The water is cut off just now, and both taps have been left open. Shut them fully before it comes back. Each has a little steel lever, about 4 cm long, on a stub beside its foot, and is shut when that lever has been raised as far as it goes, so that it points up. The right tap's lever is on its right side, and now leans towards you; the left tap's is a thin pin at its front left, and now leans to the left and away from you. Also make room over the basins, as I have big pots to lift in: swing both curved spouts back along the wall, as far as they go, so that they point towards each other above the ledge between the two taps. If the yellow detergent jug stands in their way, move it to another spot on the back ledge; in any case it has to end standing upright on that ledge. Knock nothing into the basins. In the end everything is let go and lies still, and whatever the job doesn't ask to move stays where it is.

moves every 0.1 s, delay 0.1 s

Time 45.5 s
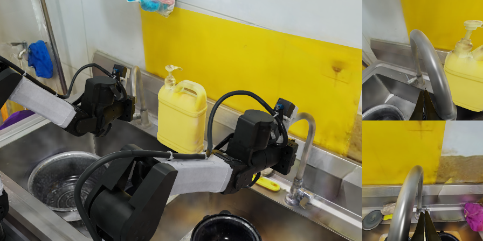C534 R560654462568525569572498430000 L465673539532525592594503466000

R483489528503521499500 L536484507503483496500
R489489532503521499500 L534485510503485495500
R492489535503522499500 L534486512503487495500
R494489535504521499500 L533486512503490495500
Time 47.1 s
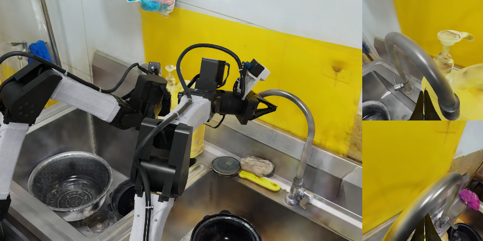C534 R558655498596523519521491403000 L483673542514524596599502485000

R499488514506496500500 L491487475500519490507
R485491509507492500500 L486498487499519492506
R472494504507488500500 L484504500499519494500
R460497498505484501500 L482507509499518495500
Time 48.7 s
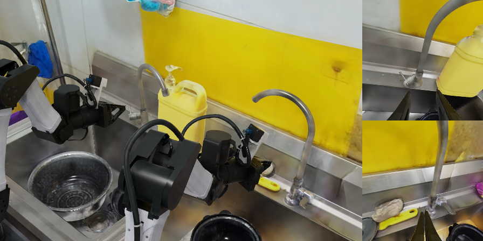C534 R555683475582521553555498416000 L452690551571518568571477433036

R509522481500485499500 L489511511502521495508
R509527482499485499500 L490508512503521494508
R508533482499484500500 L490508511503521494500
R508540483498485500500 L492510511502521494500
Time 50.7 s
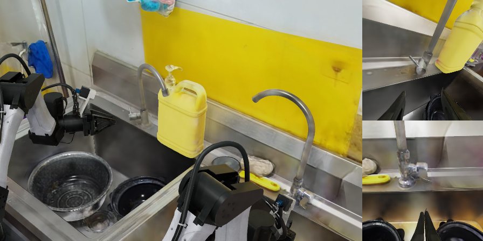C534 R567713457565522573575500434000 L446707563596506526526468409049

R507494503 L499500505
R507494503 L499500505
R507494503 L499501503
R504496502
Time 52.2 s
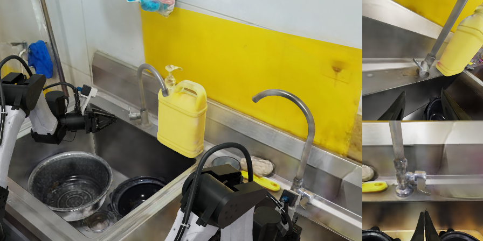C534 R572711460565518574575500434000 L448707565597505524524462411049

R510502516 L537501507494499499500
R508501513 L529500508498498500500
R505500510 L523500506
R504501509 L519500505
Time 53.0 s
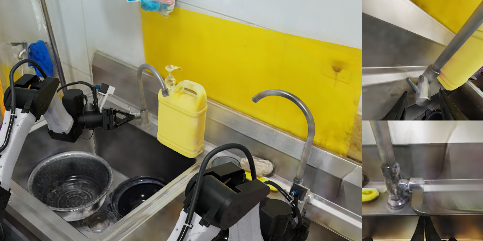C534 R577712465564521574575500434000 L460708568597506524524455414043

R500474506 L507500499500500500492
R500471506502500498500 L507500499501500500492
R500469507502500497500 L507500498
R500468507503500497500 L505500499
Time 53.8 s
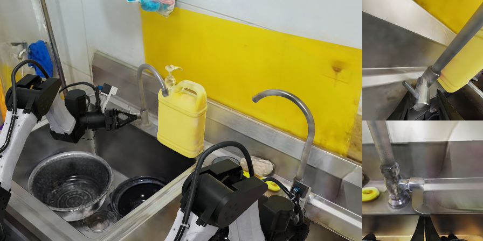C534 R577712465563525573575501434000 L462708568597506525525455414036

R501467508504500495500
R501467508505500495500
R501467508505500495500
R501470507504500495500
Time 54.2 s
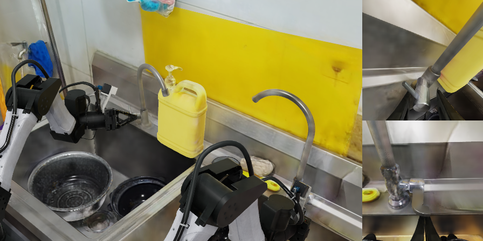C534 R577710465564525573575501434000 L462708568597506525525455414036

R500477506503500496500
R500488504
R502496500
R503500498
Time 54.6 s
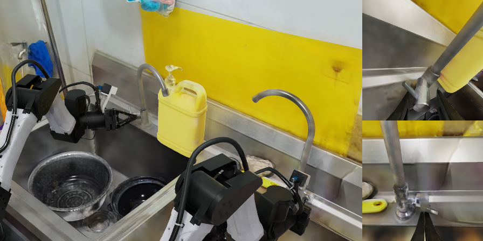C534 R576704467563520575576500435000 L462708568597506525525455414036

R503500498
R503500498
R503501498
R502501498
R502501498
R502502498
R501502498
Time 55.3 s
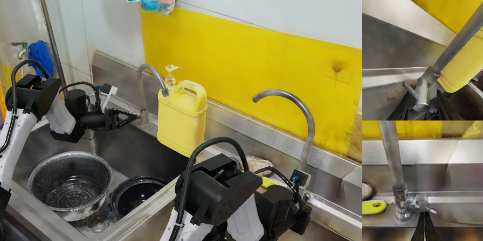C534 R577703467564520574576500435000 L462708568597506525525455414036

R500502499
R500502499
R500502499
hold
R499502500
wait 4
L500500500500500500479
L500500500500500500479
L500500500500500500490
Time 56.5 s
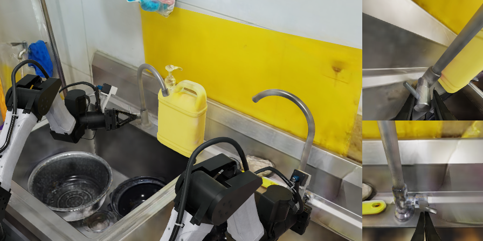C534 R577703467564520574576500435000 L462708568597506525525455414024

L500499499500501500493
L500499499500501500492
L500499499500501500492
R500494501 L500499499518502505490
R501487502 L500499499537503510490
R504483505 L500499499553504514490
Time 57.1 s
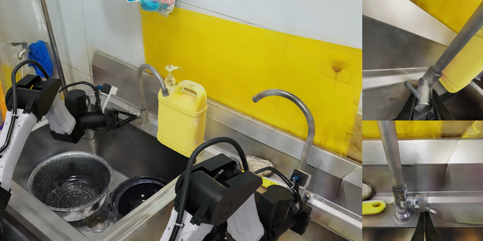C534 R577703467564520574576500435000 L462708568596506526526462411023

R507480508 L500499499560504516490
R507481508 L500499499546503512490
R507483509 L500499499547503512490
R507485509 L500499499548503513490
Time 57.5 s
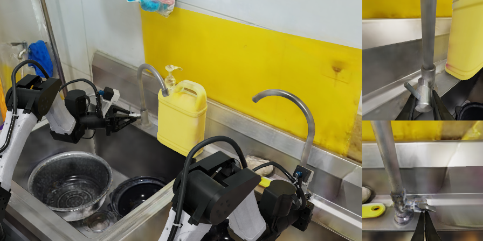C534 R578701468564522574575500434000 L462708568597506525525510404022

R507486509 L500499499544503512490
R507490509 L500499499531502508490
R506495509 L500499499519501505490
R505499508 L500499499514501503490
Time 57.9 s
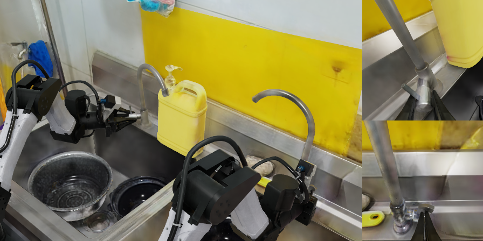C534 R580698470565520574575499434000 L462708568597506525521541411023

R505502508 L500499499512501503490
R506503510 L500499499511501503490
R506503510 L500499499511501503490
R507502509 L500499499511501503490
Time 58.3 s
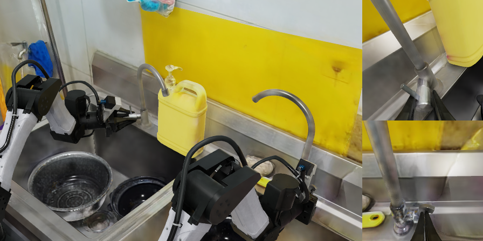C534 R580698470565520574575499434000 L462708568597506525520543412023

R507502508 L500499499510501503490
R507502508 L500499499510501502490
R507502508 L500499499509501502490
R507502508 L500499499508501502490
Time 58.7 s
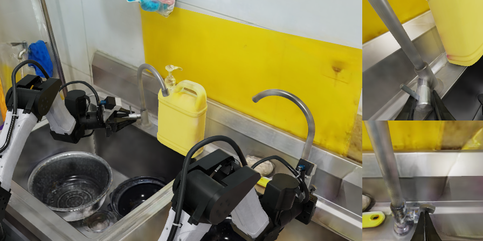C534 R580698470564520574575499434000 L462708568597506525520545413023

R507502508 L500499499507501502490
R507502508 L500499498505501501490
R507502508 L500499498
R507502508 L501499498
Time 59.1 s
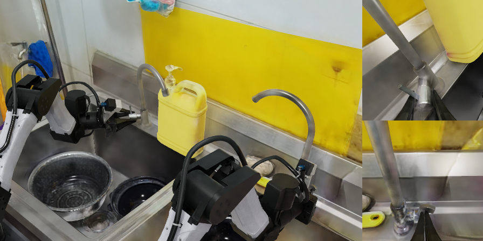C534 R580698470564520574575499434000 L462708568596506526519551416024

R507502508 L501499498
R507502508 L500499498
R507502508 L500499498
R499501498 L500499498499501500532
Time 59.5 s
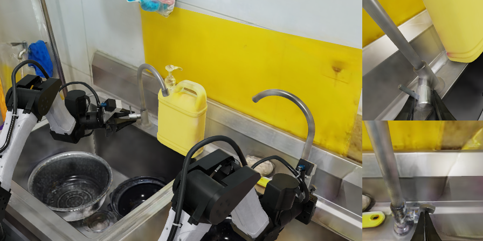C534 R580698470564520574575499434000 L462708568596506526519551416024

R490500488 L501499498499501500532
R480499478501500500530 L492501497493499499524
R470501470499499502530 L482501498489497498505
R471505472498498504518 L480500498488497498500
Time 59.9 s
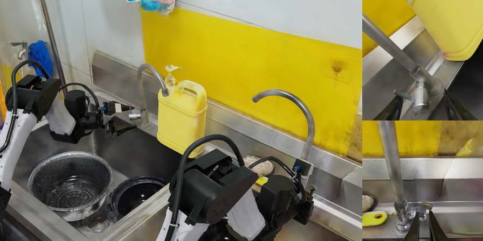C534 R577695467566516574575499434020 L462708566597506522514561422058

R473506472497498504540 L469493499488496497531
R474505471498498504540 L461486498489496497531
R473504471498498504539 L458481496489496497514
R478506479498497504521 L468480498490497497500
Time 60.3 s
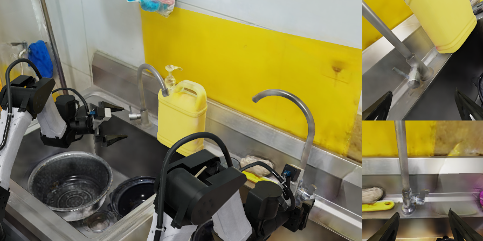C534 R570691458567516573574499433074 L453710563597506523515559420089

R481506484498497504509 L475479498491498497500
R483509486497496504500 L479481498490498497500
R483509486497496504500 L481481498490498497500
R484510488497496504500 L480482500490497497500
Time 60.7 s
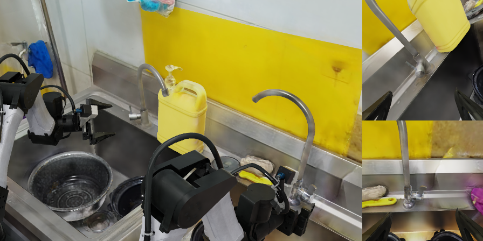C534 R566688453568515572573498432089 L445706561597506522515560421089

R484512491497496505500 L483484501489497498500
R485514493497496505500 L486487501488497498500
R486515493497496505500 L488487501489496498500
R487517493497496506500 L488488502489496497500
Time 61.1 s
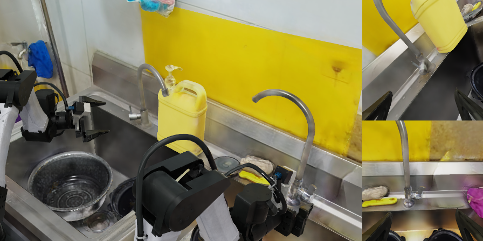C534 R564686451568514572573498432089 L440704560597505522514560421089

R487516493497496506500 L488489502488496497500
R487515493497496506500 L488489503488496498500
R488516495497495506500 L490489503488496498500
R489518496497495506500 L493489504489496498500
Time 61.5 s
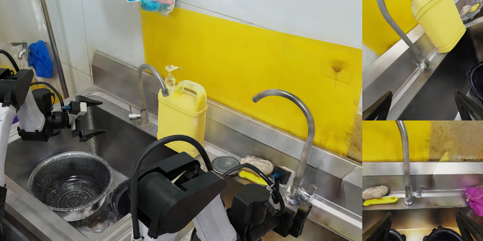C534 R563685449568514572573498431089 L438703560597505522514560421089

R490519497497495506500 L494492504489496497500
R489520498497496506500 L495494504487496497500
R489519498497496506500 L495495504487496497500
R489520498497496506500 L496495504488496498500
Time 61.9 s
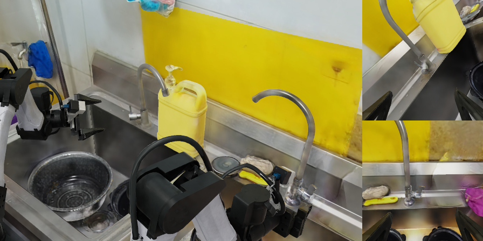C534 R563685449568515572573498432089 L437701560597505522514560422089

R492515499498496504500 L497495504489496498500
R495508500499497503500 L498497504492497498500
R497506500 L499500503493498498500
R499505500 L499502502495498499500
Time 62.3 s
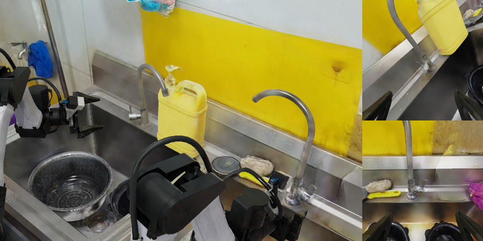C534 R560688448565518574575499434089 L436700560597505523517555418089

R500502499 L500502501497499500500
R501502499
hold
hold
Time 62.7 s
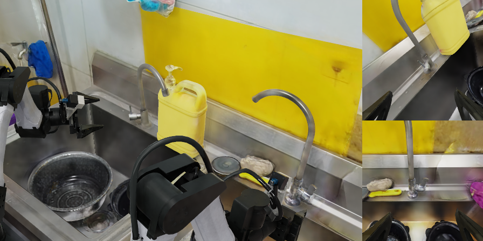C534 R560689448564519574576500435089 L436700561597506524518552417089

hold
hold
hold
hold
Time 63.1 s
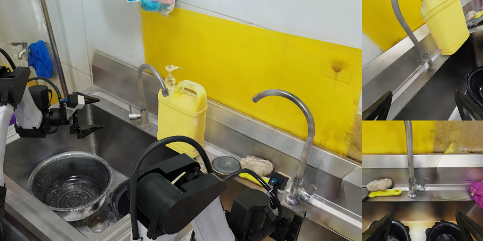C534 R560689448564519574576500435089 L436700561597506524518551416089

hold
hold
hold
hold
hold
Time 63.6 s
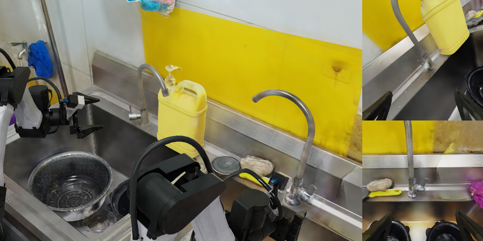C534 R560689448564519574576500435089 L436700561597506524518552416089

hold
hold
hold
hold
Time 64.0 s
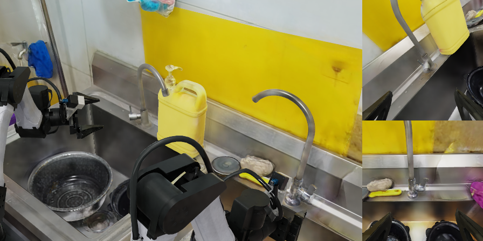C534 R560689448564519574576500435089 L436700561597506524518552416089

done
